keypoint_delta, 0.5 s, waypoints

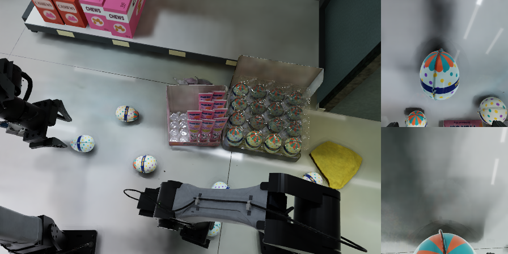R 75 760 42, 38 92 -13, 33 0 94, 66. L -313 688 272, 40 92 1, -1 -1 100, 74. Camera 785, 3 92 39, 100 -3 0

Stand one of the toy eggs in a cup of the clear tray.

R500500500508500522493500478 L500500500500500504500500495
